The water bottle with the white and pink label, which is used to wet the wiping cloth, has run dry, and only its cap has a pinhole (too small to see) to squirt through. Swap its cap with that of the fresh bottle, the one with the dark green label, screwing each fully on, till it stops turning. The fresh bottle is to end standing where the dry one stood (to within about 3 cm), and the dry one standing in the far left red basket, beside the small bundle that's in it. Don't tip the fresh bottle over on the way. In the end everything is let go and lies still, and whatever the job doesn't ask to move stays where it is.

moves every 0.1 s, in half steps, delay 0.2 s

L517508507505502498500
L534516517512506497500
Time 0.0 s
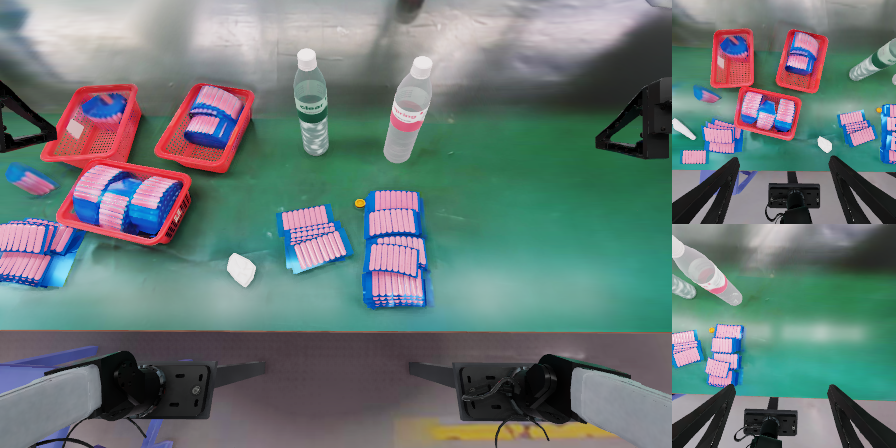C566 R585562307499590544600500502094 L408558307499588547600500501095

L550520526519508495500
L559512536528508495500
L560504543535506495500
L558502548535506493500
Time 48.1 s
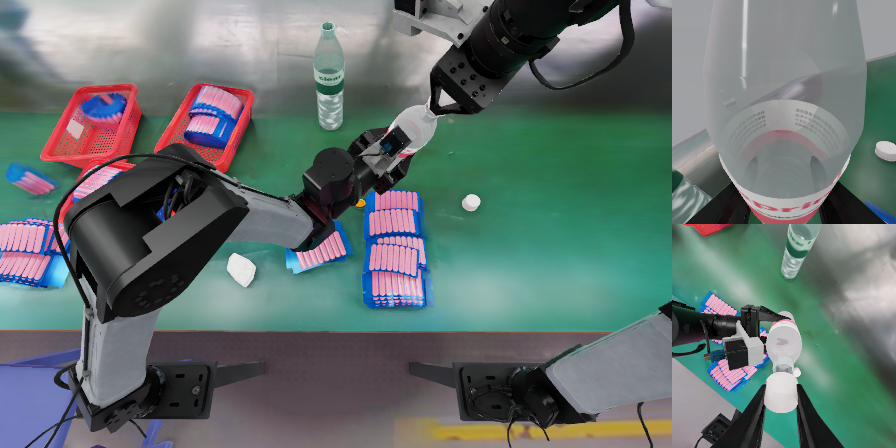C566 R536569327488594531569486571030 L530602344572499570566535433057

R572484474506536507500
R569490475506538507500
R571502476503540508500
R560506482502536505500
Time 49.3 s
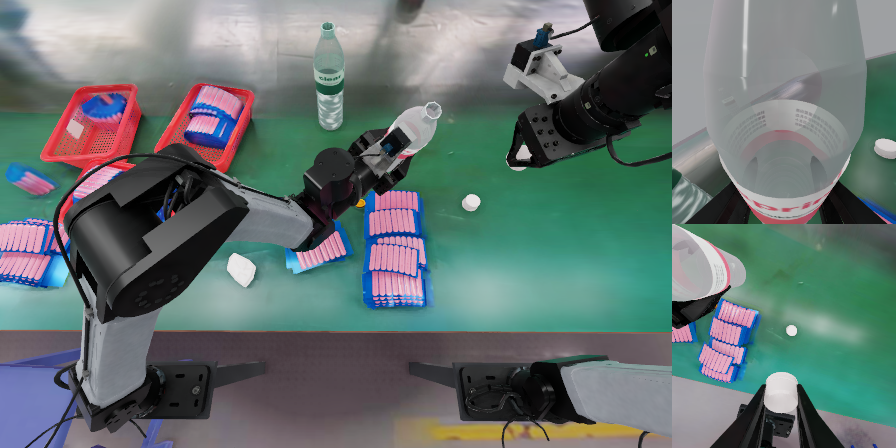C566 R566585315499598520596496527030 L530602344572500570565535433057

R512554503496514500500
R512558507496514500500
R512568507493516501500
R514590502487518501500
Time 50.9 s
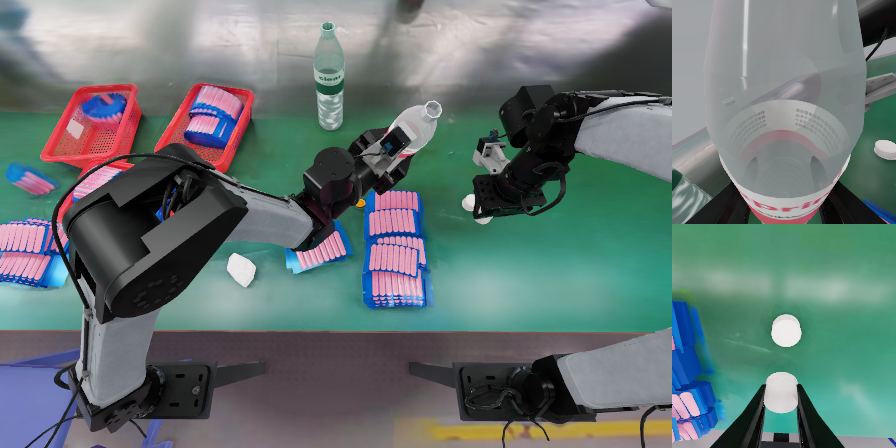C566 R571625314500600499600500507030 L530602344572500570566535433057

R504532495
R504532491
R504530491
R504528491
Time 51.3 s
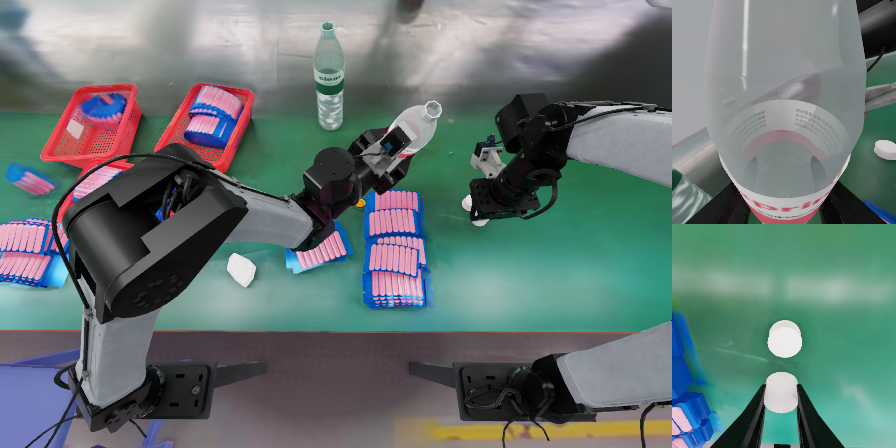C566 R571628314500600500600500506030 L530602344572500570566535433057

R504528491
R504524491
R504518491
R504512491
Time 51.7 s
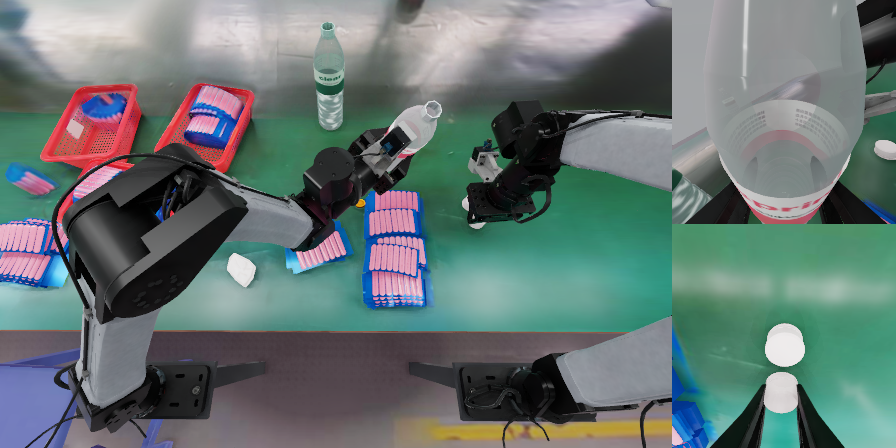C566 R571632314500600500600500506030 L530602344572500570566535433057

R504510491
R505510489
R505510489
R504506491
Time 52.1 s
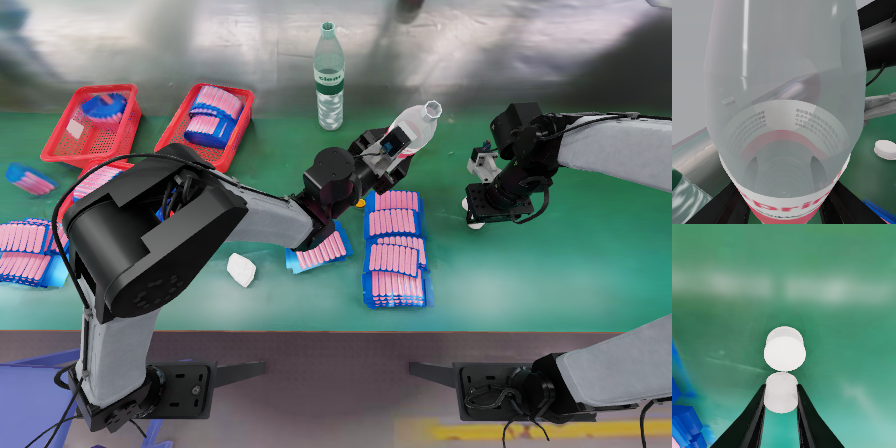C566 R571632314500600500600500505030 L530602344572500570566535433057

R504502495
hold
hold
hold
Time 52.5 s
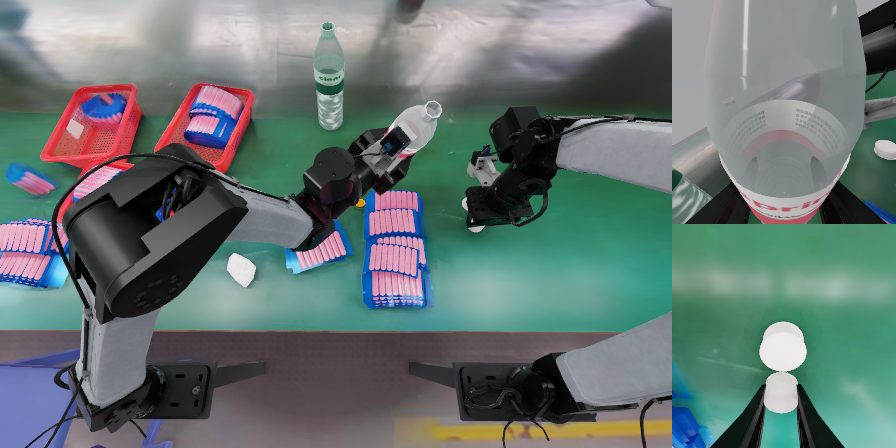C566 R571633313500600498600500504030 L530602344572500570566535433057

hold
R500500500500500500530
R500500500500500500530
R500500500500500500518
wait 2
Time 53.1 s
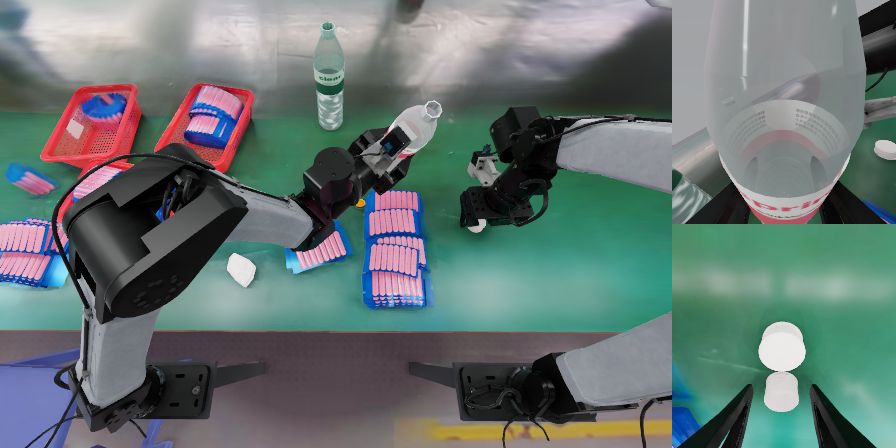C566 R571633313500600498600500504059 L530602344572500570566535433057

hold
R500492511
R499484523
R499484539
R497486549
R498492545
R499496534
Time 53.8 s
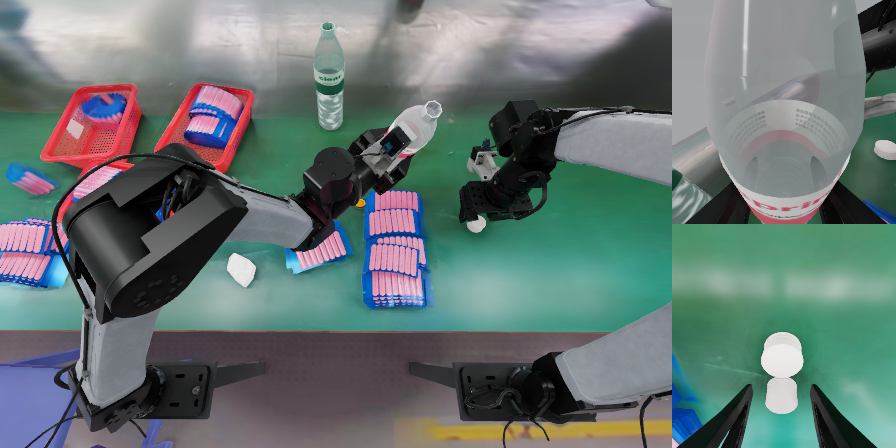C566 R571632318500600499600500504059 L530602344572500570566535433057

R500494526
R500496522
R499500519
R499504519
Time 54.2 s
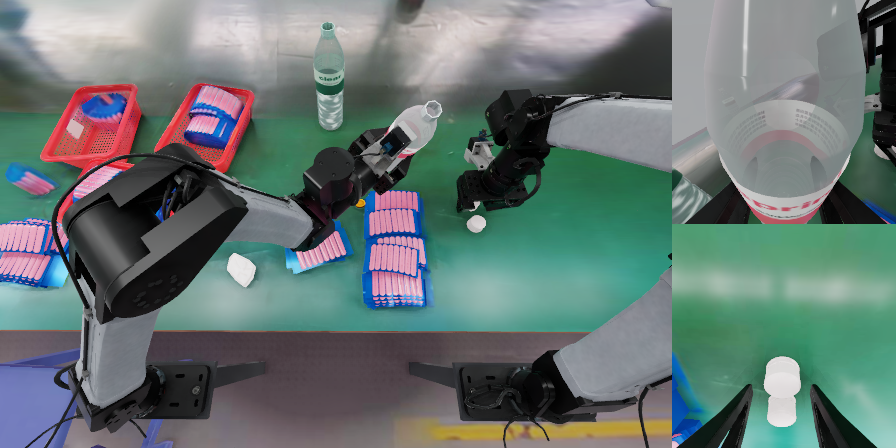C566 R571633322500600498600500504059 L530602344572500570566535433057

R498504521
R499502523
R498498521
R498494514
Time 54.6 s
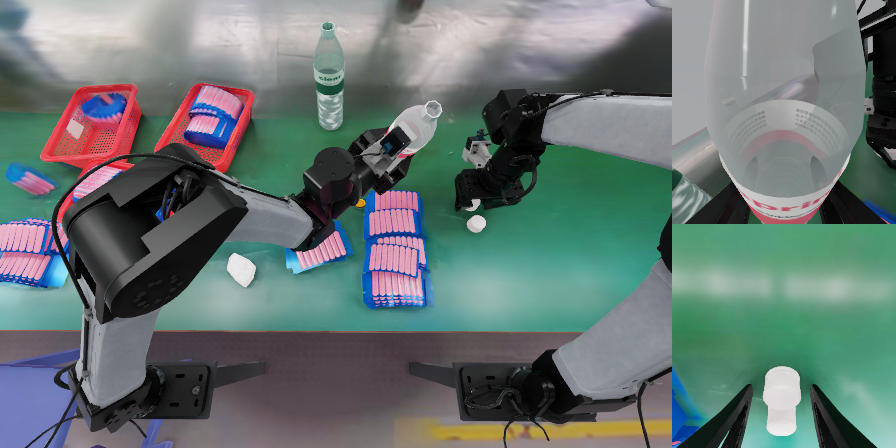C566 R571634324500600497600500504059 L530602344572500570566535433057

R499496513
R500496511
R500496511
R500496511
R500496511
R499496508
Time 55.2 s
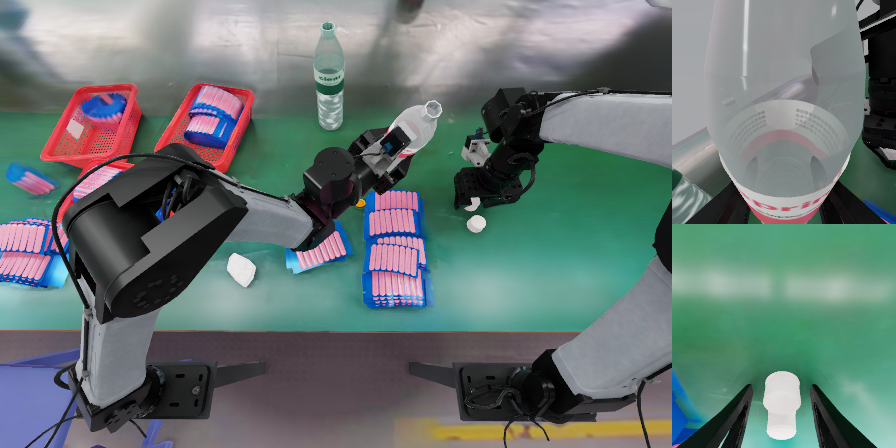C566 R571634324500600497600500504059 L530602344572500570566535433057

R498496504
R499498502
hold
hold
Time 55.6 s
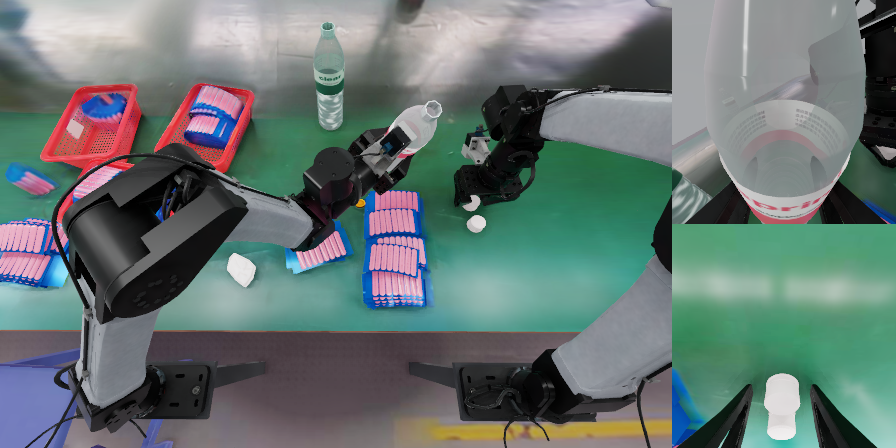C566 R571634326500600498600500504059 L530602344572500570566535433057

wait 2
R501500498500500500460
R502498496500500500460
R502498496500500500460
R502498496500500500471
R502498496500500500471
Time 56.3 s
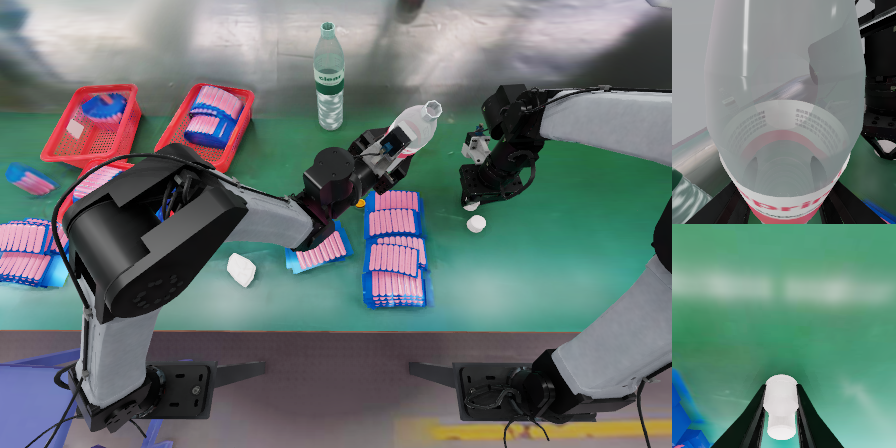C566 R571634326500600498600500504030 L530602344572500570566535433057

R502498496500500500471
R501474498503496499490
R498450499507494499490
R497408501513490499490
R495366507522486499490
R493340510529482499490
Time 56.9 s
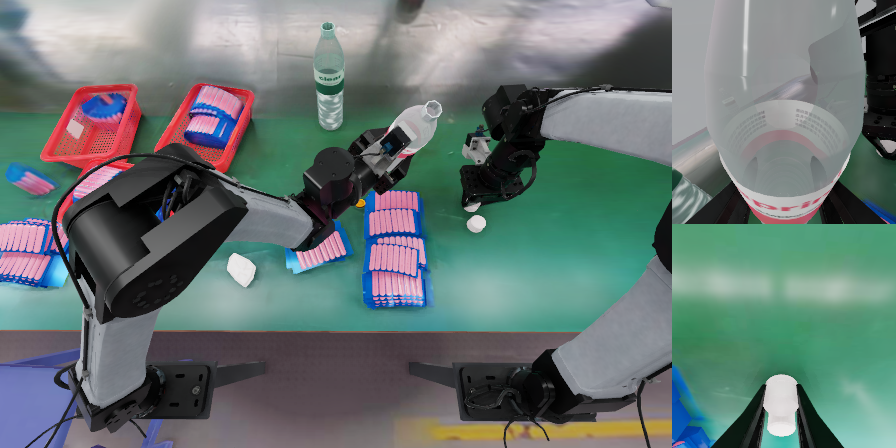C566 R571631325500600498600500505030 L530602344572500570566535433057

R491338505527480498490
R492348494523480497490
R488356488519480497490
R485356485519478497490
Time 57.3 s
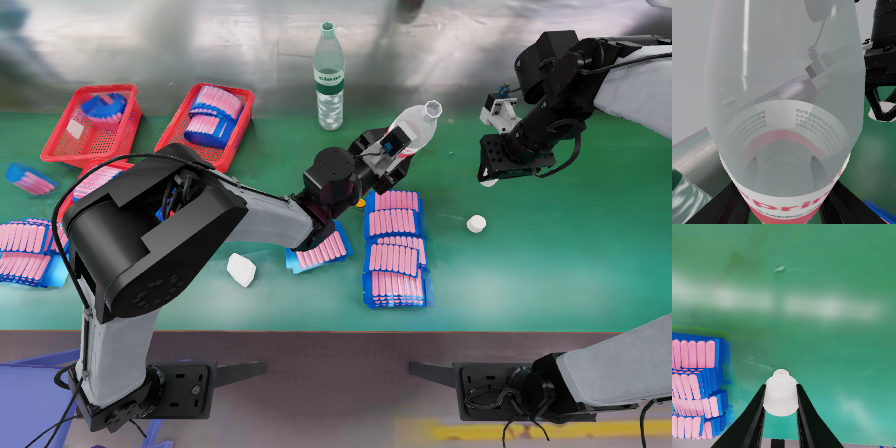C566 R571610328500599513600499510030 L530602344572500570566535433057

R484352487521478496490
R471356486523476497490
R459360485524476495490
R440386483518468494490
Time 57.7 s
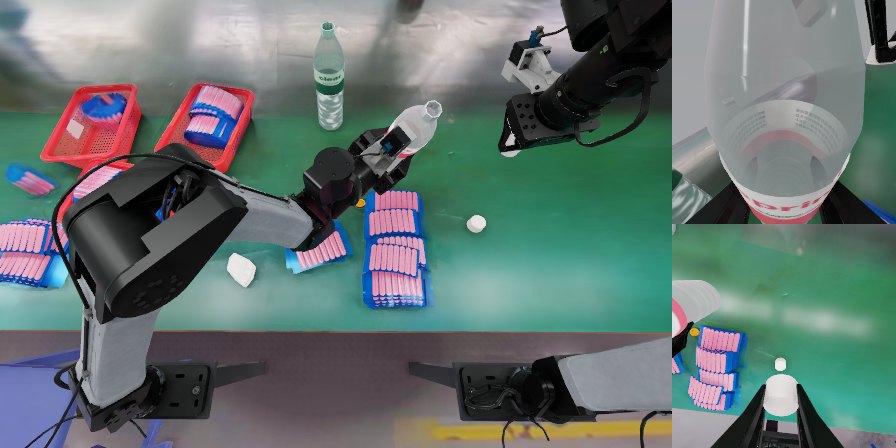C566 R569588329499597524598497518030 L530602344572500570566535433057

R428410485513460495490
R419444485507456494490
R413470489500454494490
R428492496496462494490
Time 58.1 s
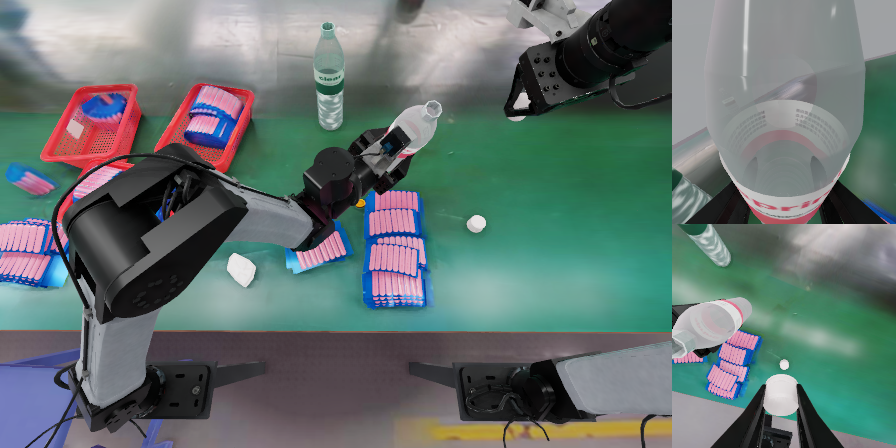C566 R560569329495594535594493532030 L530602344572500570566535433057

R431500499498466495490
R439498500500470496490
R437494499502470496490
R442492504503474497490
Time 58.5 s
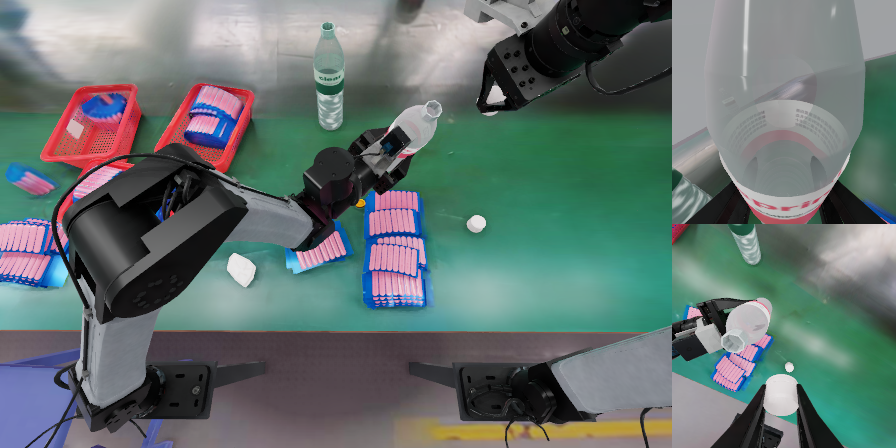C566 R549567328492594532587491549030 L530602344572500570566535433057

R458496502503480497490
R464498502503484499490
R469496502503486499490
R468494504503486499490
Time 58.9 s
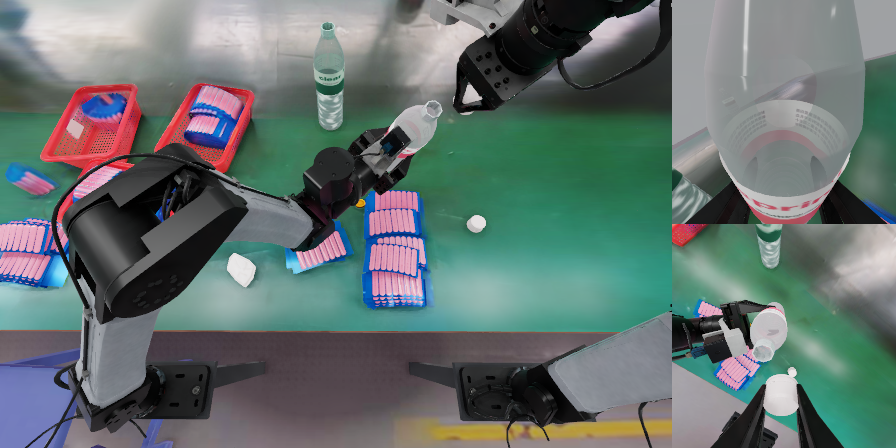C566 R541567328489594531580490559030 L530602344572500570566535433057

R468496504503486499490
R470498505503486499490
R472498504503488499490
R471498503503488499490
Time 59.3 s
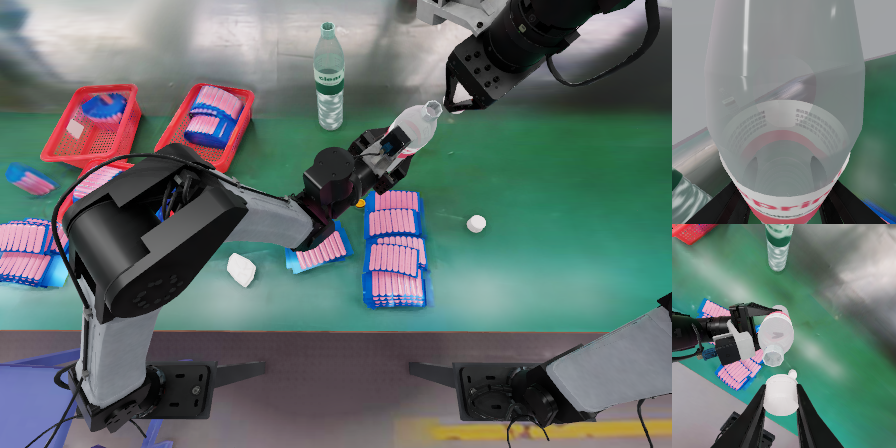C566 R538566328488594531577489563030 L530602344572500570566535433057

R475498502503490499490
R481498503503492499490
R488498503503494499490
R490498504504494502490
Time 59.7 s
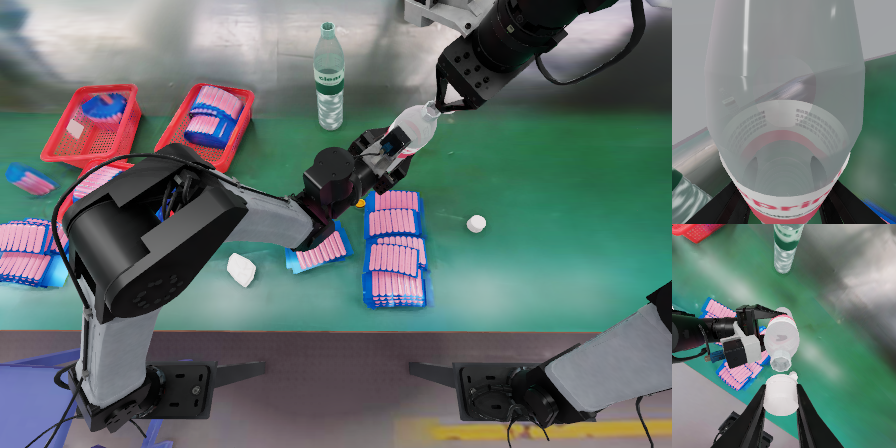C566 R536566328488594531575489565030 L530602344572500570566535433057

R490498504504494502490
R490498504504496502490
R490498504
R491498505
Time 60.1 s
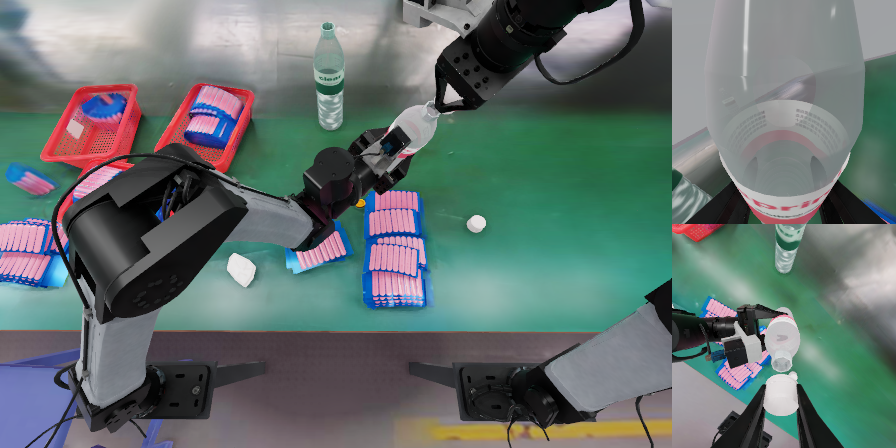C566 R535566328488594530574488566030 L530602344572500570566535433057

R494498504
R497498503
hold
hold
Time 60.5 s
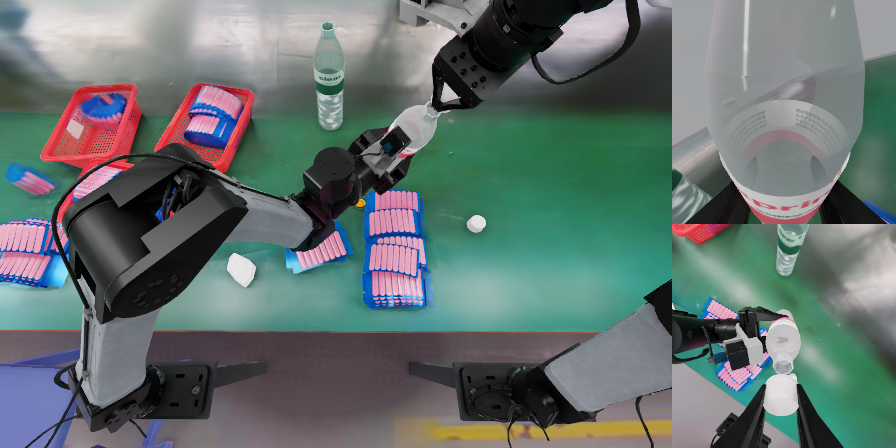C566 R534566328487594532574488566030 L530602344572500570566535433057

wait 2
R498516506502496501490
R495532513506492502490
R494536515506492502490
R492518518511494505490
